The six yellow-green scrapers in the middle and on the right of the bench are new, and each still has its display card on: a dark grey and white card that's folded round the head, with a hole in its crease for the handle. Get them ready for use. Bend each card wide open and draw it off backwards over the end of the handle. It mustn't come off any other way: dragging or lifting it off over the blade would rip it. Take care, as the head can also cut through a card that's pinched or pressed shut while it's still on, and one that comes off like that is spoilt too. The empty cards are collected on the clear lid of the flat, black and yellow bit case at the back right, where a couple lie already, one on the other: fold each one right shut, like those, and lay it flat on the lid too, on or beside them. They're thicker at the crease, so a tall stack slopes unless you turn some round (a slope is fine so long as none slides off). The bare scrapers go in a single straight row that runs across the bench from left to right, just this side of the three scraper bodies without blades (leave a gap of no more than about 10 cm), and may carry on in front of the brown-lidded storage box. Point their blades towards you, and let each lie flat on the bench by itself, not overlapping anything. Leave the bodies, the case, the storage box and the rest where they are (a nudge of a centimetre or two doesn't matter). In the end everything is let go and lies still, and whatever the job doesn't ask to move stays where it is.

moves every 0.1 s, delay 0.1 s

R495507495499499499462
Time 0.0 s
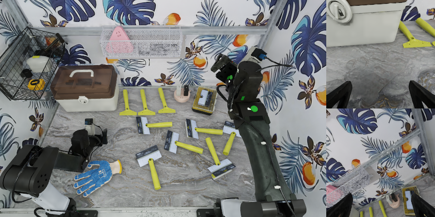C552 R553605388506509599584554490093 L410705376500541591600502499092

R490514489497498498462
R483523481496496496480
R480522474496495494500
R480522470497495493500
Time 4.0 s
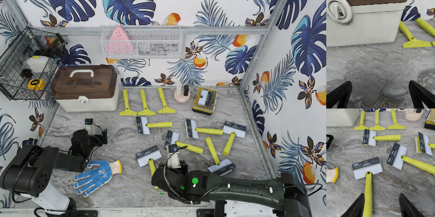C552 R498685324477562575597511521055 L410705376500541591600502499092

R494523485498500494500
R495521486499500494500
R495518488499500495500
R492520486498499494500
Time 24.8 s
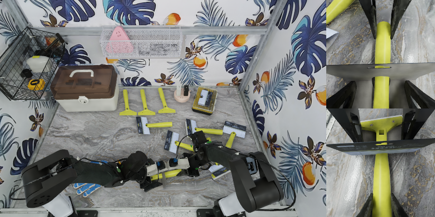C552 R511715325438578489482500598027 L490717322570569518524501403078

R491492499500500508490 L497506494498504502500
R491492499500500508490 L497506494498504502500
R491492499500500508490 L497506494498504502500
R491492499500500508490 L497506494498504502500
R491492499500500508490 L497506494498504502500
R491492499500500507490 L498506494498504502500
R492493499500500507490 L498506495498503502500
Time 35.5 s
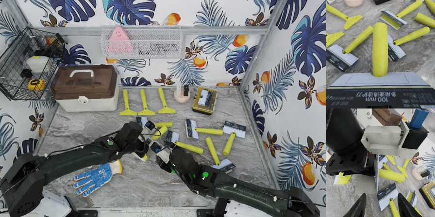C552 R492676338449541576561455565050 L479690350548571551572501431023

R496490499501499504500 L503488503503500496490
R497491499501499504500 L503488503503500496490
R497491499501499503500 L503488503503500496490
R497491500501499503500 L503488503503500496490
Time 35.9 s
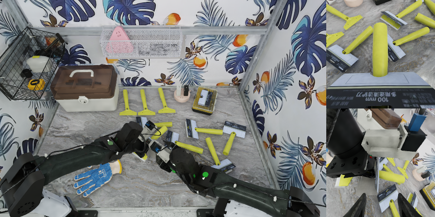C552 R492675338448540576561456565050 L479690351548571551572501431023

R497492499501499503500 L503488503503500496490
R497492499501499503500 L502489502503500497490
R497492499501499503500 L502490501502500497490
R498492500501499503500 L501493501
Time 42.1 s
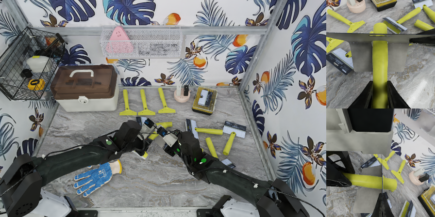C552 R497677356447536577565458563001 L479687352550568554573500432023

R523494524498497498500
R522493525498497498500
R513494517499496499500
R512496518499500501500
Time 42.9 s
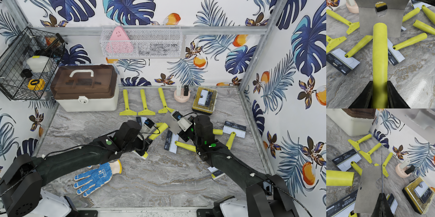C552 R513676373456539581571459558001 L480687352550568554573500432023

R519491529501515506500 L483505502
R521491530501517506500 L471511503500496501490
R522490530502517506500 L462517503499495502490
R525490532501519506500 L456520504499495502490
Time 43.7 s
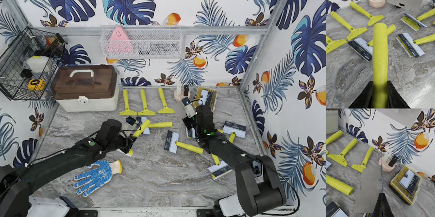C552 R524677389478538590587466536001 L459689356543567560581500442023

R520491523502515505500 L470516501499499502490
R521492525501516506500 L469516502499498502490
R525492530501519506500 L462518502499497501490
R521494523501515505500 L469516501
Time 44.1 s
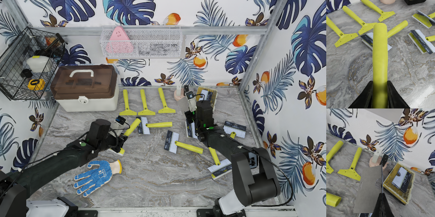C552 R530675398490537592593470522001 L446691359539567563585500448023

R521497521500515504500 L470515500499499501490
R523498522499516504500 L469515501499499501490
R525498527499518505500 L462517502499498501490
R521500520499515504500 L471516500
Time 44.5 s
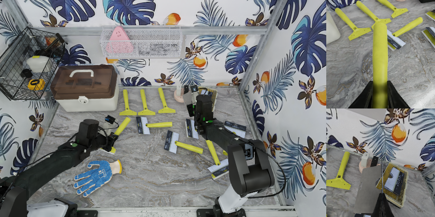C552 R535674405500536593596473511001 L436693360536567565588500452023

R522502518498516504500 L473516499498500501490
R523503520497517504500 L471516500498500500490
R526502525497519505500 L463518501498498500490
R522503518498515504500 L472518499
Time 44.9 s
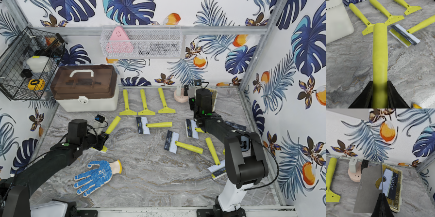C552 R541673413513537592597477495001 L422694363530566568591501459023

R523505516497515504500 L475520498497500500490
R524507517497516504500 L473522499497500500490
R526505523497518504500 L465525500496498499490
R521505516497515503500 L473524498496499500490
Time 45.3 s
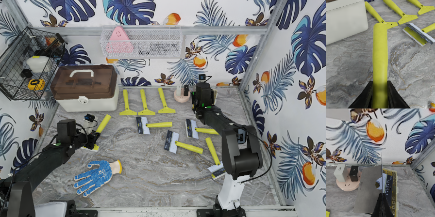C552 R546674419522538590597481485001 L413696365527566570593501463023

R517510510497513502500 L476522498496500499490
R515514507497511502500 L474521500497500499490
R515516509497511502500 L467523501497499499490
R513513507497509501500 L474519501
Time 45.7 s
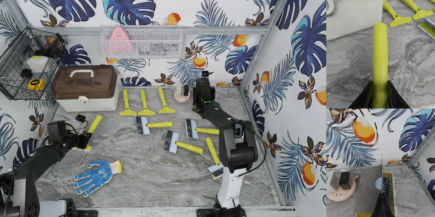C552 R550675424530539587595483475001 L402699366523567571595501469023

R510514503497507499500 L476515503499500499490
R507515500497505498500 L473512506500500499490
R506518499498504496500 L466512509500499499490
R505517500498503497500 L473511506
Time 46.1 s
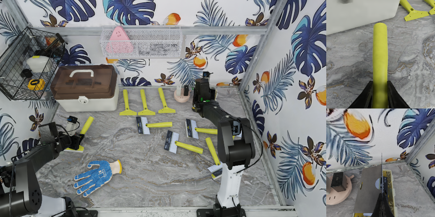C552 R552679425534541585594482471001 L389703367518568572597501475023

R505519499497503493500 L475512506499500499490
R506521498495502490500 L474513505499499498490
R507525496494502487500 L466516507499498498490
R507522496494502488500 L474515504499498498490
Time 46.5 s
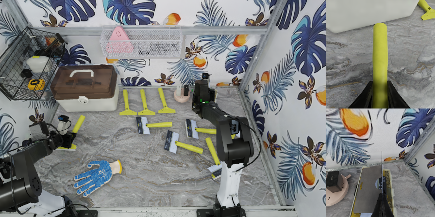C552 R553682426536540584593478470001 L380705369515567572598501479023

R507524496494502485500 L476518504499499498490
R506523497494502483500 L479520504499500497490
R505522497494502484500 L481521504
R501525497492502481500 L488525501499501498490
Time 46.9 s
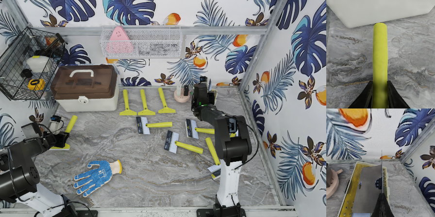C552 R555687425542539582589466471001 L370708371511567573599501484023

R499525497492502480500 L498526500500502498490
R499523497492502481500 L504526499500503498490
R499523496492502482500 L505525497499503497490
R500520496492502484500 L507524494498502496490
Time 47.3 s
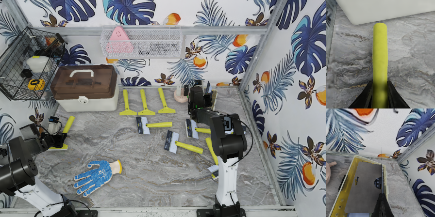C552 R554692426547535581583450473001 L366712373509566574599503485023

R501519496493502485500 L508522492497502496490
R500519496493502486500 L508522491497502496490
R500517496494502488500 L509522491496502496490
R499517496494502488500 L509522490496502495490
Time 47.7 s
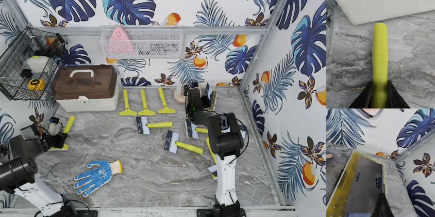C552 R554695426552533579576439475001 L366713373509565575599504485023

R499517496494501488500 L509521490496502495490
R499516496495501490500 L509520490496502495490
R499514496496501493500 L509520489495502495490
R500512495496502495500 L510520489495502495490
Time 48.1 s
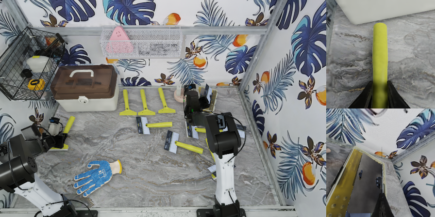C552 R554697426554530579570433477001 L365714374509565575599504485023

R500512495496502497500 L510519489495502495490
R499512495497502497500 L509520489495502495490
R499512495497501498500 L509520489495502495490
R499512496497501498500 L510520489495502495490
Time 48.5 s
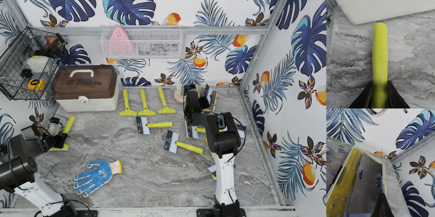C552 R554697426555529578569432477001 L365714374509565575599504485023

R498512496497501498500 L509519489495502495490
R499512496497501498500 L509520489495502495490
R499512496497501498500 L510520489495502495490
R498512496497501498500 L510520489495502495490
R498512496497501498500 L509520489495502495490
R499512496497501498500 L510520489495502495490
R499512496497501498500 L510519489495502495490
R499512496497501498500 L510520489495502495490
R499512496497501498500 L509520489495502495490
R498512496497501498500 L509520489495502495490
R499511496497501498500 L510520489495502495490
R499510496497501499500 L510519489495502495490
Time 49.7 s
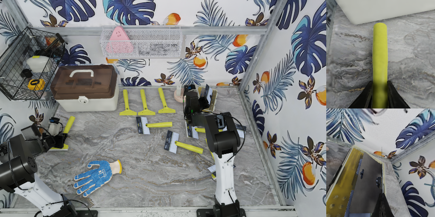C552 R554697426556528578568431476001 L365714374509565575599504485023

R499510496496501499500 L510519489495502495490
R499510496496500499500 L509520489495502495490
R499510496496500499500 L510520489495502495490
R499510496496500499500 L510520489495502495490
R499510496496500499500 L510520489495502495490
R499510496496500499500 L510520489495502495490
R499510496496500499500 L509519489495502495490
R499510497497500499500 L508517490496502496490
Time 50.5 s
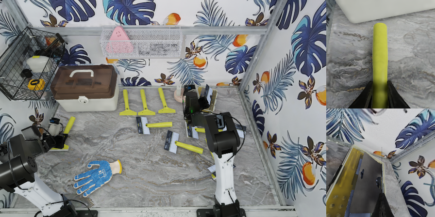C552 R554697426556528578568431476001 L366715373510566575599502484023

R499510497497500500500 L505510493497501497490
R499509497497500500500 L504508495498501498490
R499509498497500500500 L504508494498501498490
R500506498497500500540 L504508495498501498540
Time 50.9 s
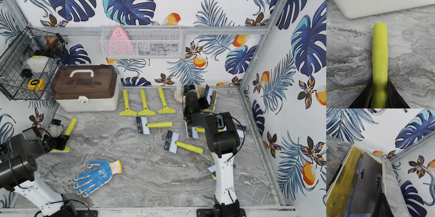C552 R554698426557528578567430476001 L367716372511566574599501484023

R501503497497500500540 L504508495498500497540
R502496498498500501532 L504508495498500497540
R503486499499500502507 L504508494497500498518
R500486503499500508500 L503503493497500498512
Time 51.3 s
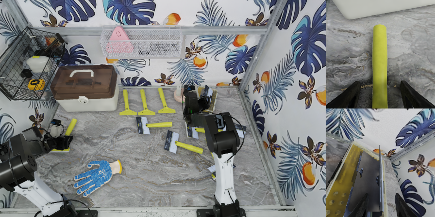C552 R555698425558529576566429476044 L367716372512566574599502483069

R497486508500500514500 L503497492497500498505
R494487514501501521500 L503484489497500498500
R491487518503501527500 L503470487498500498500
R490489518504502529500 L505457485
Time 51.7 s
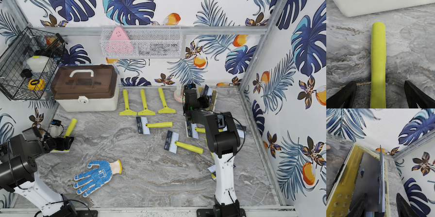C552 R553698427555536575573436477046 L367715371512567573599500483078

R490493517504503530500 L507453483499502499500
R494499511502502524500 L508466485498503498500
R495504508501503523500 L520482480497507497500
R495505506501503522500 L533495475496510496500
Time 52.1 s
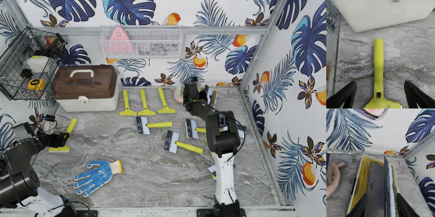C552 R549696431547546575586455474046 L368701368512565575598503482078

R494501508502503522500 L539499473496512496500
R495497508503503522500 L544501472497513496500
R495496508504503522500 L548503474498515497500
R495497508504503522500 L551505473498516497500
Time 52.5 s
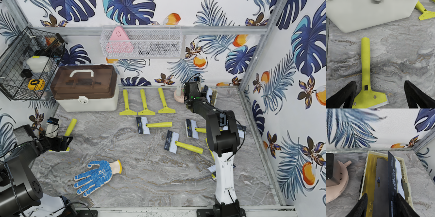C552 R548698431540555573592471472046 L377699362520565573596501473078

R496497507503502517500 L540504478498513497500
R496498507503502516500 L538502478498513497500
R496499507503501516500 L540502477498513497500
R496500508503502517500 L548504473498515497500
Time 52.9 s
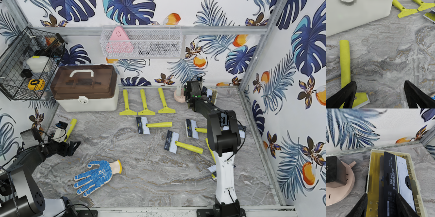C552 R546700432533560573594485470046 L388699357530564571592501461078

R497498508503502514500 L539503477498512497500
R498499507503501511500 L538503477498512497500
R498499507503501508500 L539503476498513497500
R498501507503500507500 L546504472497515497500
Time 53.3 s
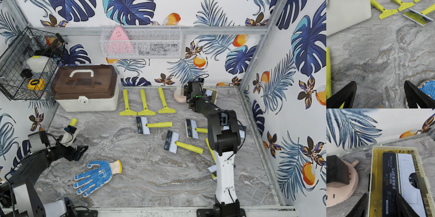C552 R545703432528563572595494468046 L400699352539563567586501449078

R498502506503500506500 L536503476497512497500
R499504506503500506500 L535504476497512497500
R499507504502500505500 L538505475497512497500
R500509503501500504500 L545505471497514497500
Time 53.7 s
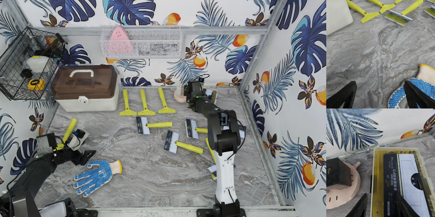C552 R545702433527562573595497468046 L411699347548562562579501438078

R500510502500500504500 L535504476497511497500
R500507502500500503500 L532504477496509497500
R500503501499500503500 L534506476495510497500
R501500500499500503500 L541506472496512497500
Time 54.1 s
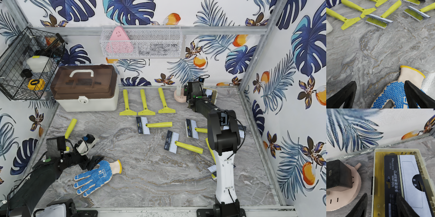C552 R545702433527561574595498468046 L425699341559561554567501426078

R502499500499500503500 L529505479496508498500
R501491499499500503500 L527505481497507499500
R500483498499500503500 L529506483498507500500
R500475497499500503500 L536507479498510500500
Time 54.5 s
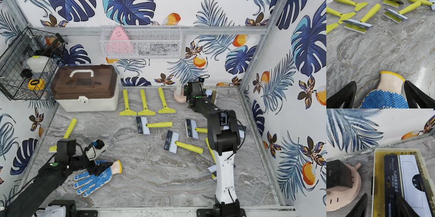C552 R545702433527562574595498468046 L436699334567559544556498417078

R501474497499500503500 L526505485499506501500
R500466494500499503500 L524505488499504501500
R498458491502499504500 L527506487500505501500
R496450488503498504500 L534508482500508500500
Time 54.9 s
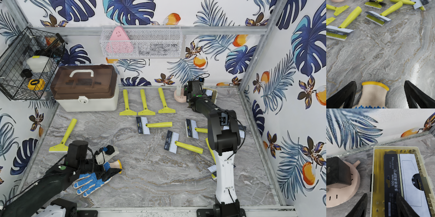C552 R545702432527565571595496468046 L446700329572559536546498411078

R496450491505499504500 L524508488500505501500
R493457491505495503500 L524510491500504501500
R489467490504491503500 L527511490501505500500
R487475488503487502500 L534515485501508500500
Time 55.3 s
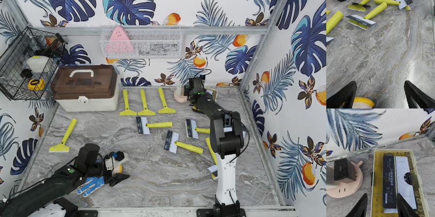C552 R544696428524566571595497470046 L458702323577559526533498406078

R488473493504488502500 L524511491501504500500
R484470496506483502500 L522509495502503499500
R480468496508478502500 L523509496503503499500
R478471493507474502500 L518510496502502500500
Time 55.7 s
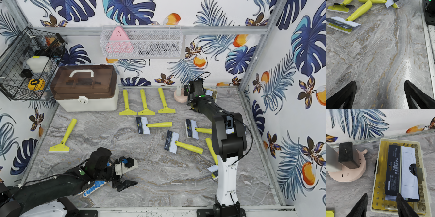C552 R541698423516569570598496481046 L465706319579559519525497403078

R477471493507471503500 L509507499
R475471495508470503500 L502500505503497499500
R476472494508469503500 L500500504502497500500
R476472493508469502500 L498503502501497501500
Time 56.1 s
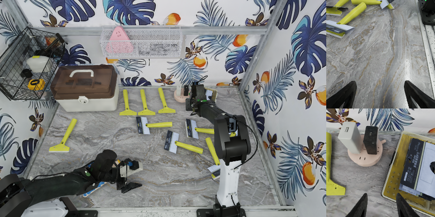C552 R535701418497571570600497507046 L469707318580558517521499402078

R475472492508468502500 L497504501500497502500
R475472492508468503500 L497505501500497502500
R474473490508468503500 L497504500
R475474489507468503500 L498504500
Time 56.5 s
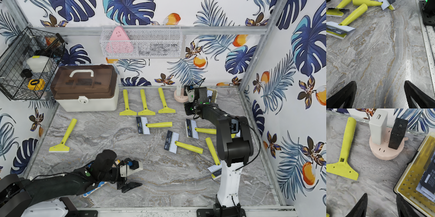C552 R529702414477572565594499534046 L469707318580557518522499402078

R475476487506468503500 L498504500
R475478485505467503500 L497504500
R476480484505467503500 L497504500
R475481484504467503500 L497504500
